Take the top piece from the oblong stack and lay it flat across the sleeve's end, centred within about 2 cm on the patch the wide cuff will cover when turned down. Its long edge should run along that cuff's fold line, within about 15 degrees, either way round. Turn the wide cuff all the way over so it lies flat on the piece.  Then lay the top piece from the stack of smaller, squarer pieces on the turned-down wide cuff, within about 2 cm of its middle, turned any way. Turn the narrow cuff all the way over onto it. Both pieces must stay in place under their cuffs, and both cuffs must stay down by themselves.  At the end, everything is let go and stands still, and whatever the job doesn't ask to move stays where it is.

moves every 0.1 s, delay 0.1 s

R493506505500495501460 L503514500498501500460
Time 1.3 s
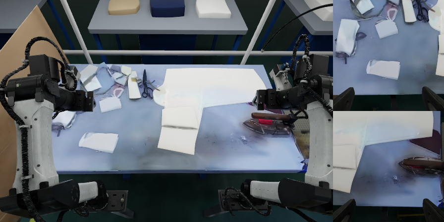C556 R590628346498586550600501501094 L420630343501588548600499501094

R487512511501489501460 L506528499496502500460
R481518516502484502460 L508539499494503501460
R478518521503481502471 L510538500496503502479
R478514522505480502480 L509531502499503502488
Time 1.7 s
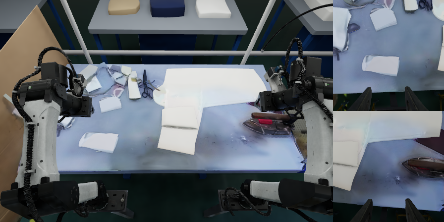C556 R587633348492587548599504511032 L423643342503592538600497498036

R477513524506480502494 L508531502500502502500
R476515524506479502500 L507532503500501502500
R476515523505479502500 L507532503499501502500
R476515524505479502500 L507533504499501502500
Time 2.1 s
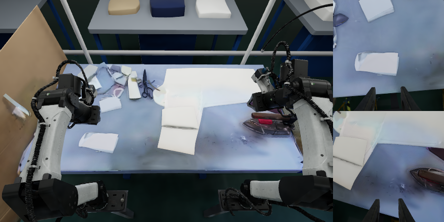C556 R581638353483586547596505526026 L426655341504594533600498494035

R476515523506479502500 L507534504499501502500
R476515522506479502500 L508535504498501502500
R475515521505479503500 L508536504497501501500
R475515522505478503500 L508538505497501501500
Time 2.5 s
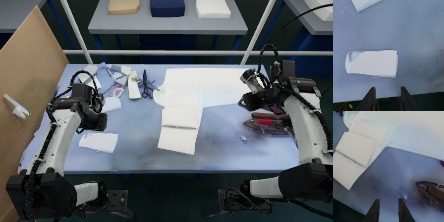C556 R575645359472585544589506545026 L429668340504596528600499491035

R475515521505479503500 L507541505496501501500
R474517520505479503500 L508542504495501501500
R474517519505478503500 L508542505495501501500
R474516518505479503500 L508541504495501501500
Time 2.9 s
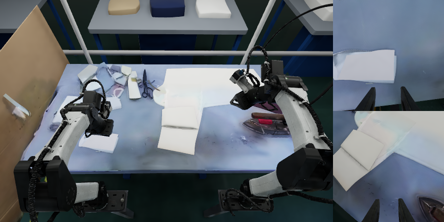C556 R569651365462584540579506561026 L432682340504598520599498488035

R472519521505476504500 L505527503
R468521523505474504500 L502513504
R465523525505471505500 L500502504
R464519528507470505500 L500501501
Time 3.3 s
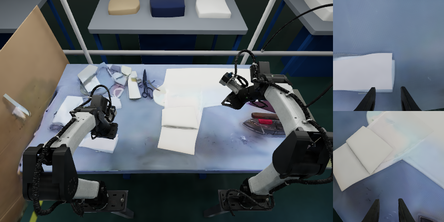C556 R561661370453583529564509577026 L433689341504598518599498486035

R464515529509470506500 L500502499
R465514528509470506500 L500502498
R464515526508469506500 L500502498
R464517523506469506500 L500502498
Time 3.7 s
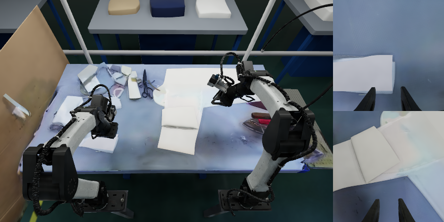C556 R552669381443580520540506591026 L434689341504598519599499487035

R473510511503477506500 L500502498
R476511504501479505500 L500502498
R478510501499481505500 L500502498
R477510504499481505500 L500501498
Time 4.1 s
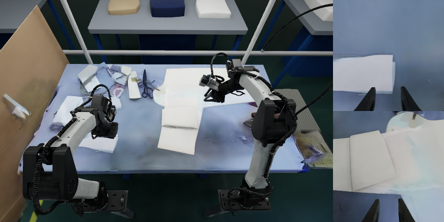C556 R546673388439578513520500598026 L433689341503598518599499488035

R482510498497485504500 L500501498
R484509493495487504500
R486506493495488504500
R486505495496489504500
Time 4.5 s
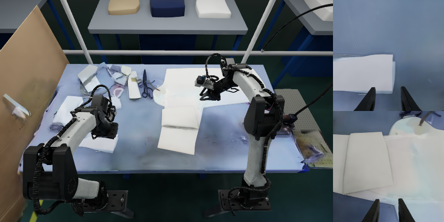C556 R542677391437577506508498600026 L433689341503598518599499488035

R486507493495490504500
R487507490494491504500
R488506492494492504500
R488506492494492504500
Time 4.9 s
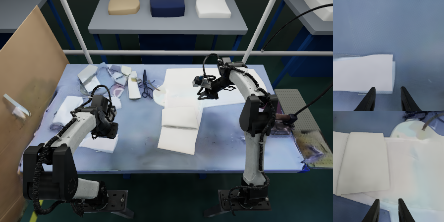C556 R539679393436577502500497600026 L433689341503598518599499488035

R488506492494492503500
R490505489493494503500
R492503487493495503500
R494501486493497503500
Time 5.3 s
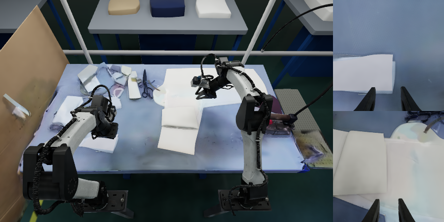C556 R538680394436577500495497600026 L433689341503598518599499488035

R494500488493497503500
R494501489493498503500
R494501489493498503500
R495502489494498503500
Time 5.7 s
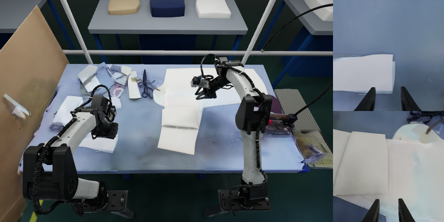C556 R537680393435576498494498600026 L433689341503598518599499488035

R497501492495499502500
R498500495
R499499498
hold
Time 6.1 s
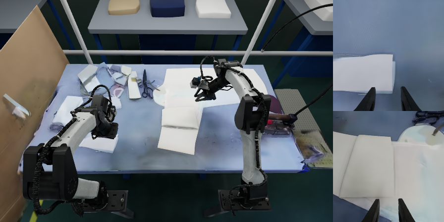C556 R537681391434575494493503600026 L433689341503598518599499488035

hold
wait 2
L501511500
L503521499
L503520500
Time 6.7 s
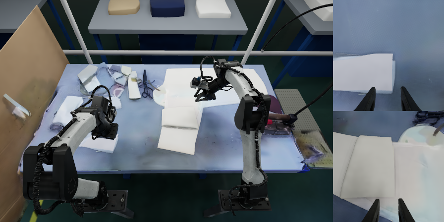C556 R536681391434574493493503600026 L434692339503599516599499488035

L503519506
L503515511505500500500
L502516511505500500500
L502515510505500500500
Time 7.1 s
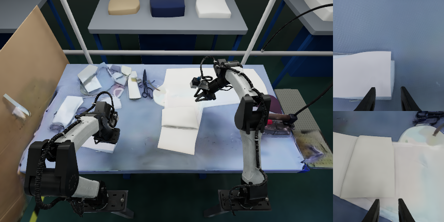C556 R536681391434574493493503600026 L434699338503599514599499486035

L501508511505499500500
L501506511505499500500
L501505511504499500500
L501508508503499500500
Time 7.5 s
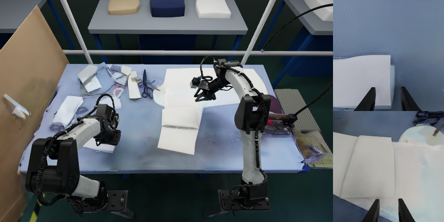C556 R536681391434574493493503600026 L435701338503599516599499486035

L501509507
L501509507503499500500
L501507508503499500500
L501505508503499500500
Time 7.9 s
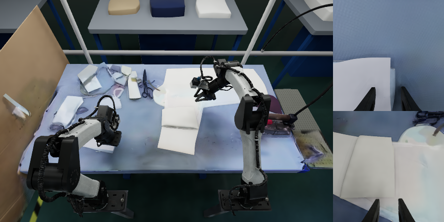C556 R536681391434574493493503600026 L435704338503599516599499486035

L501505508503499500500
L501505508503499500500
L501505507503499500500
L501504508503499500500
L501504507
L501504507
L501504507
L501504507
L501504507
L501504507
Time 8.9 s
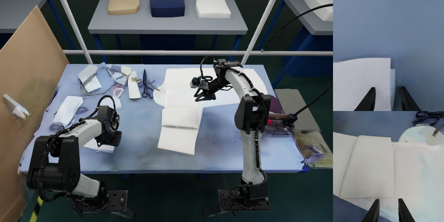C556 R536681391434574494493503600026 L435704338503599516599500486035

L501504507
L501504507
L501504507502500499465
L501504507502500499466
L503505504501500498486
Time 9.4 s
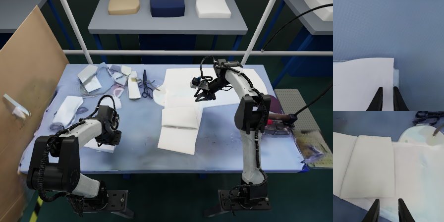C556 R536681391434574493493503600026 L434704340502598518599501487008

L501504502501500499493
L501503502501500499493
L501503502501500499493
L501504502
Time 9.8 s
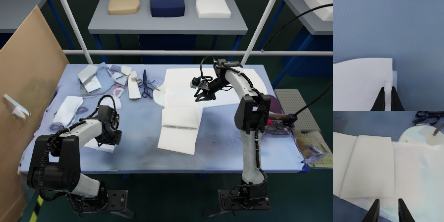C556 R536681391434575493493503600026 L434704340502598518599501487008

L501504501
L501504501
L501504501
L501503501
L501504500
L501504500
L501504500
L501503500
L501504500
L501504500
L501504500
L501504499
L504488499
L507473500
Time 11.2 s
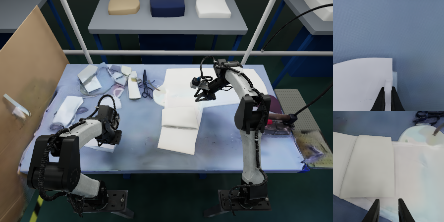C556 R536681391434575493493503600026 L434704340502598519599501487008

L511451500
L514430502
L519417504
L522418499500498498493
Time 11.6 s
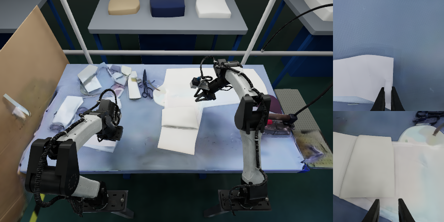C556 R536681391434575493493503600026 L439689344503598521599500485008

L534431492496497496493
L541442488494496495493
L545458487494495494493
L542471490494494494493
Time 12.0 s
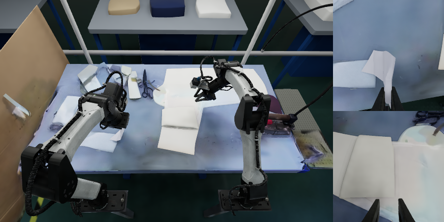C556 R536681391434575493493503600026 L453670345508597522598496483008

L539479492494493494493
L527483495496494495493
L529480498497495494493
L533478499498495493493
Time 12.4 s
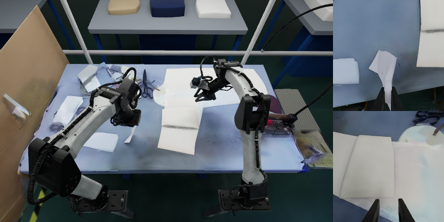C556 R536681391434575493493503600026 L463668344510598518599493486008

L541475501499495492493
L533479499499497493493
L533481499499496493493
L535483499498496493493
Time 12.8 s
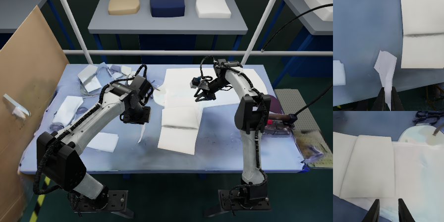C556 R536681391434575493493503600026 L474665345515597518598488488008

L542483500498496493493
L534484499499497494493
L532489498499496494493
L534494499499496495493
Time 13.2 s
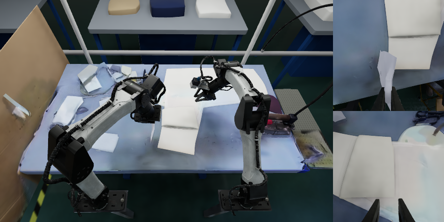C556 R536681391434575493493503600026 L486664345518597517598484489008

L543497501500497494493
L535495502501498495493
L534498504502497494493
L535500505503497494493
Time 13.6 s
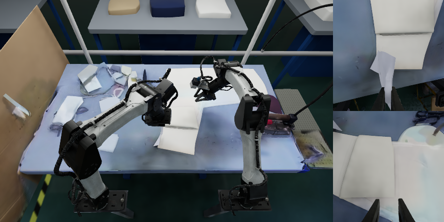C556 R536681391434575493493503600026 L496668343518597513598483490008

L541506506503497494493
L535502505503498495493
L534504506504498495493
L535504508505497495493
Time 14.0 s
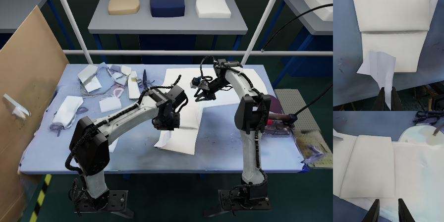C556 R536681391434575493493503600026 L505674341519597512598482490008

L540509508505497495493
L532505508505498496493
L530507509505497496493
L530508511506497496493
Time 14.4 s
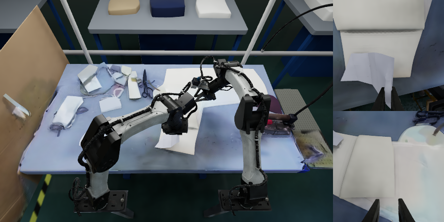C556 R536681391434575493493503600026 L514681340520597512598481490008

L533513511505497496493
L534520508505498497493
L533518508505498496493
L530514510506498496493
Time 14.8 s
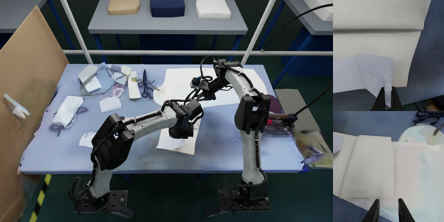C556 R536681391434575493493503600026 L521691339519597512598482491008

L522505511505498496493
L519504511505498496493
L517502511505498496493
L517503510504498497493
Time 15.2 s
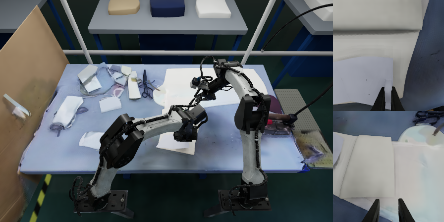C556 R536681391434575493493503600026 L526696340521597513598480491008

L516504508504498498493
L514503507503498498493
L514498508504498497493
L514496509504499497493
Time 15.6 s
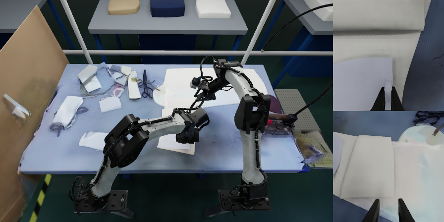C556 R536681391434575493493503600026 L528701340520597513598480492008

L513497509504499498493
L513499508504499498493
L512496508504499498493
L511492509504499497493
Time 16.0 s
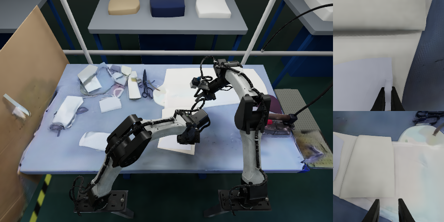C556 R536681391434575493493503600026 L529703340520597514598481492008

L510491509504499497493
L509491508503499498493
L508492508503499498493
L508492508503499498493
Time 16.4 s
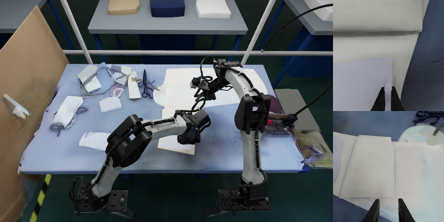C556 R536681391434575493493503600026 L530703340521597514598480492008

L506493506503499499493
L504494504
L502497502
hold
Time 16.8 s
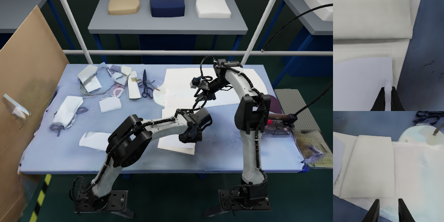C556 R536681391434575493493503600026 L532701342523596517597478492008

hold
hold
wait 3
L501497499499500500517
L502493499499500500517
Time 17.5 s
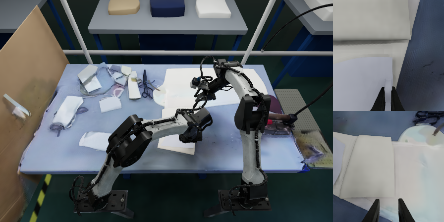C556 R536681391434575493493503600026 L532701342523596517597479492010

L498480498499500500514
L491468495
L489470494
L484460495
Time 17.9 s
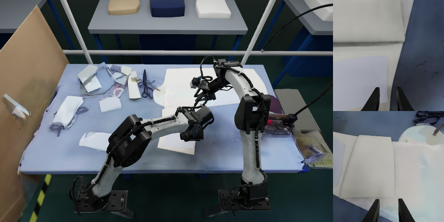C556 R536681391434575493493503600026 L532698342521596517598480492024

L480448498500499499500
L477437501
L481445502502499497500
L471458510501497499500
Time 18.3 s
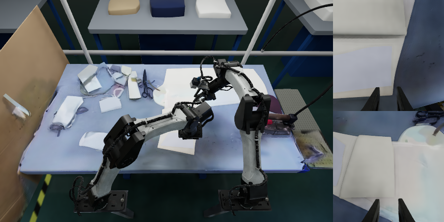C556 R536681391434575493493503600026 L529689341521596516598480493024

L463471515500496501500
L455476520499495502500
L463477517500497501500
L464478516501497501500
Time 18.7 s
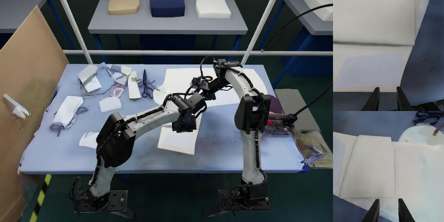C556 R536681391434575493493503600026 L518683348517597517598482502024

L464481515501498501500
L459483519501497502500
L463484516
L461484516501497502500
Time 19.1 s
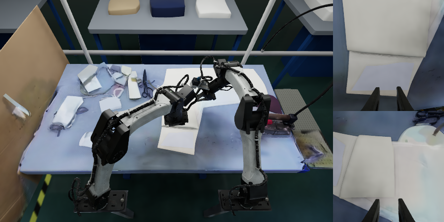C556 R536681391434575493493503600026 L509682355515597518598484508024

L461485515501497502500
L457485518501497502500
L463484515501497502500
L462484515501497502500
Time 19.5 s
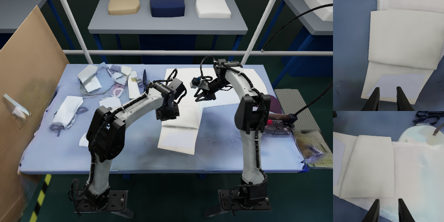C556 R536681391434575493493503600026 L499682362511598518598486514024

L463483516501498502500
L460482520501497502500
L466483518502497501500
L465487517501497502500
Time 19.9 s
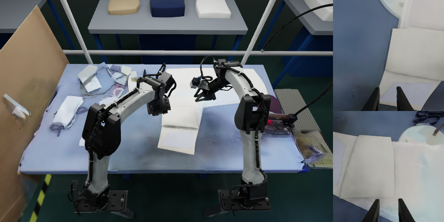C556 R536681391434575493493503600026 L488679369508598519597488521024

L464492516500498503500
L461492520499497504500
L465495517499497503500
R494503500500500503500 L464500516497497504500
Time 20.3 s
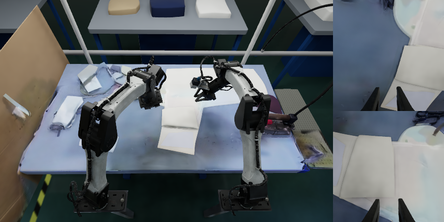C556 R536681391434575493493503600026 L479676376506597522596488527024

R488506501500499506500 L464503514496498505500
R482508501500499509500 L460502519497497505500
R482504503501499509500 L465501515497497504500
R478507504500500512500 L464501514497497504500
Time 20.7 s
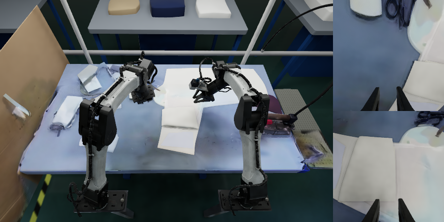C556 R534684390431572492492504600026 L469677383502598521594491532024

R474508505500500515500 L464500515497497504500
R470513505500500517500 L460500518497497505500
R474510505500500515500 L464501513496497504500
R473511507500500516500 L463502512496497504500
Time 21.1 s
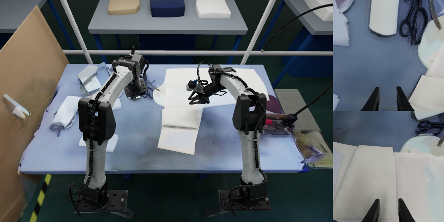C556 R527687390424564491491504600026 L459676391498598522592493538024

R471512508500500517500 L463503512495497504500
R469518506499500518500 L460503516496496505500
R474519504498499515500 L465503511496497504500
R478524505498499513500 L464510507495498504500
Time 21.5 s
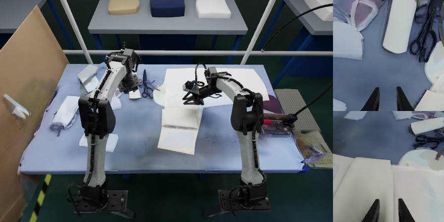C556 R519687390416554491491502600026 L449676398495597522590495544024

R483528506498500512500 L464515506494499503500
R485535504496500511500 L462519510495500503500
R488534502496500508500 L467518507495500502500
R491531502497499506500 L471518503495501502500
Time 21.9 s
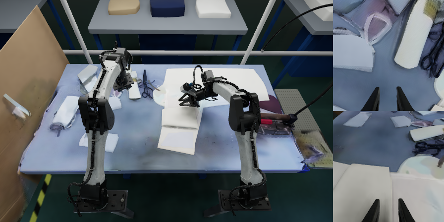C556 R516692391412547491491501600026 L439681403492598519588498547024

R494526501498499505500 L478516501497502502500
R496525501498500504500 L482515502498503501500
R497526500497500503500 L483516502498503501500
R498526499496500503500 L484516503498502501500
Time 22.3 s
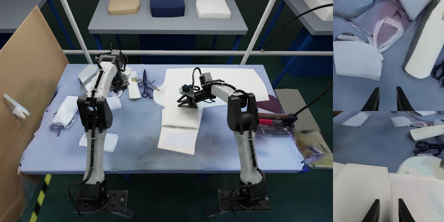C556 R515694392411545492491500600026 L435684403491598518588499547024

R497524500496499503500 L485518502498502500500
R498524499496499503500 L487519501497502500500
R498524499496499502500 L488517501498502500500
R498521499497499502500 L489516502
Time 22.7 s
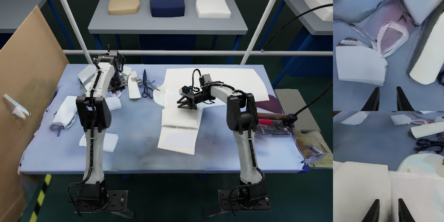C556 R514697392411545491491501600026 L432686405491598518588500547024

R498519500498499502500 L489516502
R498519500498499502500 L490516501498502500500
R498519500498499503500 L491514499497502500500
R498519500498499502500 L493512498497502500500
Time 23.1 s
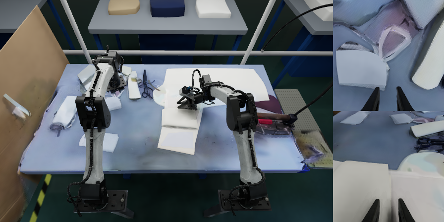C556 R514697392411545491491502600026 L430688406491598518588500547024

R498518500498499502500 L494511498497502500500
R498518500498499502500 L495508498
R498515500 L494506498
R499508501 L495504498
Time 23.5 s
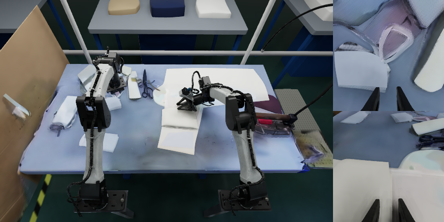C556 R514699391410542490490503599026 L430689406491598517589501546024

R500508501 L497504499
R501508500 L499504499
R501508500 L502504499
R501508500 L502502499
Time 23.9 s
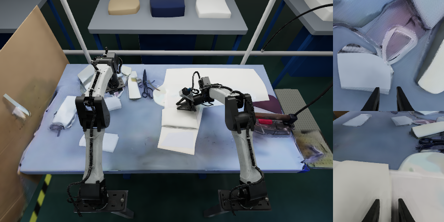C556 R514699391409541490490503599026 L428690405490598516589501545024

R502508500 L502500499
R502508500 L502500499
R502508500 L502500499
R501507500 L502500499
R501506500 L502500499
R501506500
R501506499
